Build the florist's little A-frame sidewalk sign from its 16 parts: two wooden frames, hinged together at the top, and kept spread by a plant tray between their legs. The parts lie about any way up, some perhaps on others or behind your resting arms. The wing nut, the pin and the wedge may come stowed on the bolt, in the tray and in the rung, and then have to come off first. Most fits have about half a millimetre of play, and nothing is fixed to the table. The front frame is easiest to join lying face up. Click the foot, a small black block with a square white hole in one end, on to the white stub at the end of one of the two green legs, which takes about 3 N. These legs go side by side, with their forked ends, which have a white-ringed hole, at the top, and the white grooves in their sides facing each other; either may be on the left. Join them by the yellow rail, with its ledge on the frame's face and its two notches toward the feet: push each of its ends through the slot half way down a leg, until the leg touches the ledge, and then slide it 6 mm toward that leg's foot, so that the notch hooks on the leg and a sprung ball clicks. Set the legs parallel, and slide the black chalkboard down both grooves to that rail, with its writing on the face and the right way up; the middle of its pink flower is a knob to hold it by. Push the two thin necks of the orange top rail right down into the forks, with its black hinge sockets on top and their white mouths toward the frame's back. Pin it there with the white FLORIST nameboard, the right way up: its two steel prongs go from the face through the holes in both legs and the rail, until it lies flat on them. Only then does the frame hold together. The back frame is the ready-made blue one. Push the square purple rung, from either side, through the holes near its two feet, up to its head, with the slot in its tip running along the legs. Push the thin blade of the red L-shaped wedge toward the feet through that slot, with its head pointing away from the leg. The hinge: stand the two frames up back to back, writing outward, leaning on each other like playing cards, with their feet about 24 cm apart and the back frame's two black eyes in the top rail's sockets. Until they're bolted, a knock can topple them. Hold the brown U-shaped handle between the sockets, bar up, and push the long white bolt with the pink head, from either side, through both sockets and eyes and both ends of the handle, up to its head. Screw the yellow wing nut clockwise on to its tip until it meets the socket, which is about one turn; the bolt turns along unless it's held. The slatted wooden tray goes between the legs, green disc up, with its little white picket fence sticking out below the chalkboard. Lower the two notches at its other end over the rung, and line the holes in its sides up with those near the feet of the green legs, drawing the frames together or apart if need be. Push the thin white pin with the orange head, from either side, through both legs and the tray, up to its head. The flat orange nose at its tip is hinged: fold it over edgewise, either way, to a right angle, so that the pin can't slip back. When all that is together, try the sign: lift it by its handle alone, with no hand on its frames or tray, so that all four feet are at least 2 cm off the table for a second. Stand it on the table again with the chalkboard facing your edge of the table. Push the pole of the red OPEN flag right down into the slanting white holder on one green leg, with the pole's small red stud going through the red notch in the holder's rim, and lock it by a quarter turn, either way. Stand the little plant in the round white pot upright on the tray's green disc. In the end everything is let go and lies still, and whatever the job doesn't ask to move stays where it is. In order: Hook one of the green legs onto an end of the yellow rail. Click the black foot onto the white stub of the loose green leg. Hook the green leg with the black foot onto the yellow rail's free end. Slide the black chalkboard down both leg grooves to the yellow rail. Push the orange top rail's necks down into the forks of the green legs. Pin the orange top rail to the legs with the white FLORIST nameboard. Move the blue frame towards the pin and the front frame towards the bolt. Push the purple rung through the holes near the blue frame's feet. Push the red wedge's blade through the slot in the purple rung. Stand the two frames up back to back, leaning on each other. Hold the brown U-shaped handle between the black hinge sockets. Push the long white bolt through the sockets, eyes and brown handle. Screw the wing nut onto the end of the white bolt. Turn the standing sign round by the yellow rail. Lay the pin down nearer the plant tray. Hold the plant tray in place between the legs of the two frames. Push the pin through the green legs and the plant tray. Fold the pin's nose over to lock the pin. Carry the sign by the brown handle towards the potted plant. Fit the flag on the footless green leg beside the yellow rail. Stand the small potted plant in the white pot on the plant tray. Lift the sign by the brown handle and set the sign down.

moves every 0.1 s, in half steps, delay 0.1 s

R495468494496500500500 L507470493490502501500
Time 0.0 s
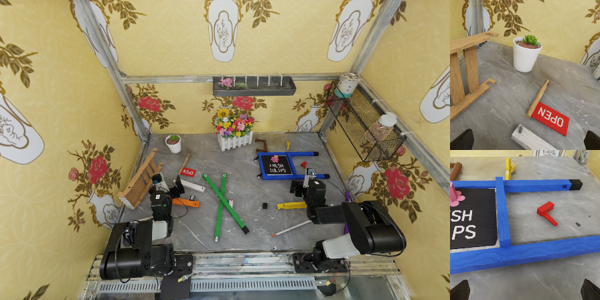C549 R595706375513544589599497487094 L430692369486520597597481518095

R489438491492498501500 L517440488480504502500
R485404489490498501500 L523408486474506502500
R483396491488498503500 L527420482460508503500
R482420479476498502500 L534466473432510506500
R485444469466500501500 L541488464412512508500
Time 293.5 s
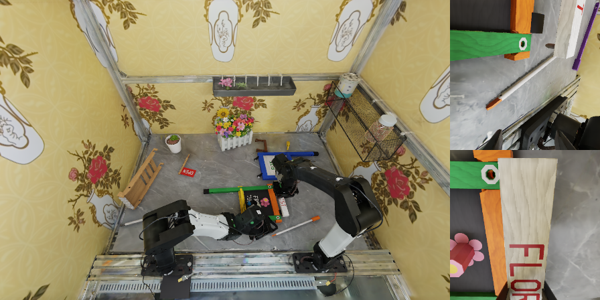C549 R563709353499600501600501507025 L547706315576563512562423512046

L502494480492508499500
L506488481496506496500
L507488483496506496500
L507486487498504496500
L505488492
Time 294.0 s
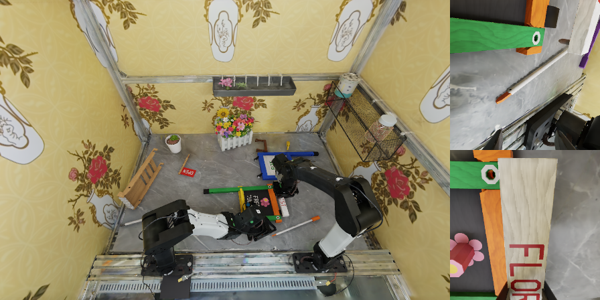C549 R563709353499600501600501507025 L545707313575565508564425515046

L506490495
L504494500
L504496502
L504496502
L504496502
L504498502
L504498502
L504496502
L502498502
L502498502
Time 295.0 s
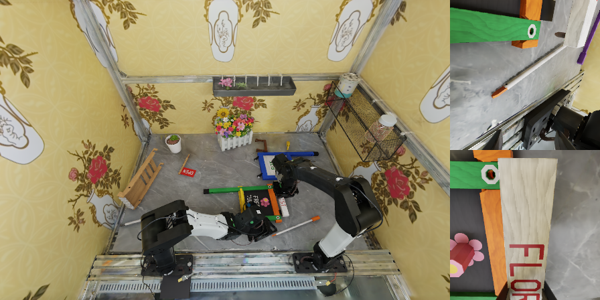C549 R563709353499600501600501507025 L546706312576565506563424514046

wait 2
R492502501
R484504499
R478506500502500498490
R474506502
R474504504
R483502508
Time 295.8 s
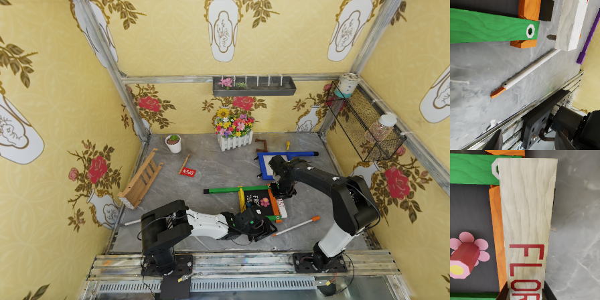C549 R561711352500600499600500508025 L546706312576564506563424514046

R483500510504504500490
R481498510504504500490
R479498510506504499490
R483496512506502499490
R487494513506502499490
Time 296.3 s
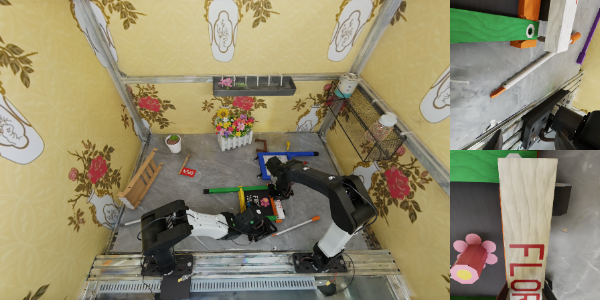C549 R558712352500600499600500508025 L546706312576564506563424514046

R491494513
R491494513
R493494513
R493494513
R495494510
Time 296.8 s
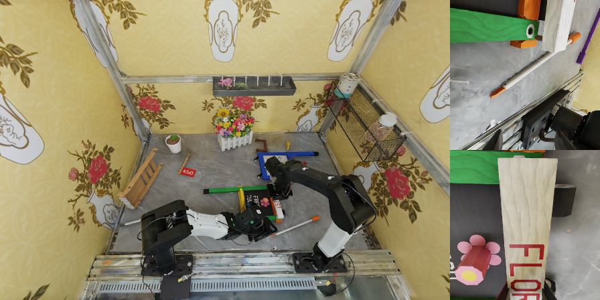C549 R557712352500600499600500507025 L546706312576564506563424514046

R497494508
R501494506
R500496504
hold
hold
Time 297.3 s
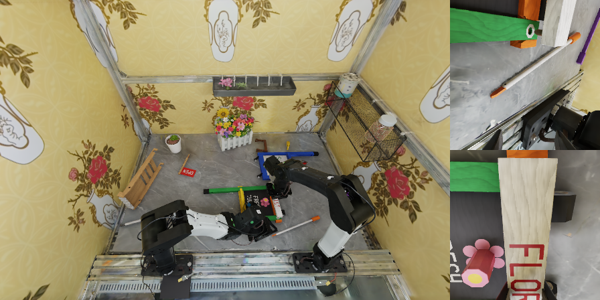C549 R557711353501600501600499507025 L546706312576564506563424514046

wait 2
R500502500
R500508498500500502490
R500506498
R502506498
R503506494
R503506494
R503506494
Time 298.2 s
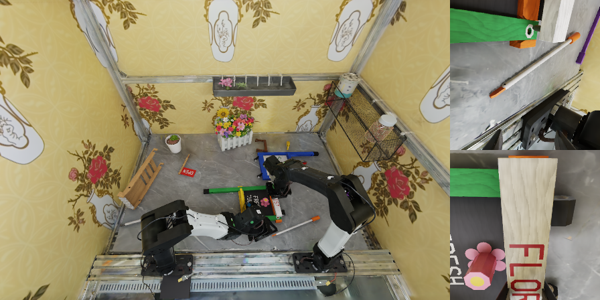C549 R556711354500600503600500507025 L546706312576564506563424514046

R503508492
R503506492
R503506492
R502502496
hold
hold
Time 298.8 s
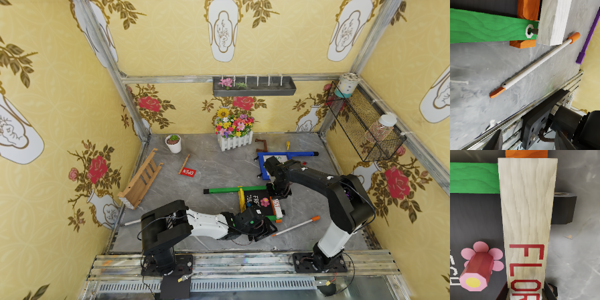C549 R557712353500600502600499507025 L546706312576564506563424514046

hold
R500500498498500502490
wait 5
R502504500500502502490
R504508500
R502510502
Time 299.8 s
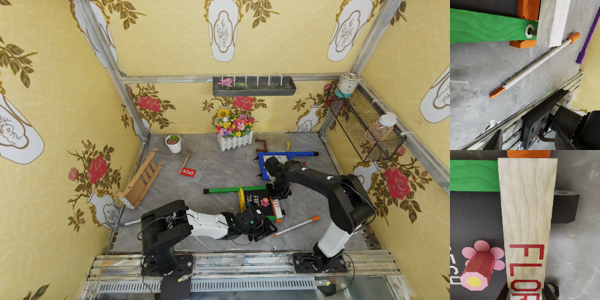C549 R557713353499600501600501507025 L546706312576564506563424514046

R502510502
R504508500
R504506500
R502504500
R502504500
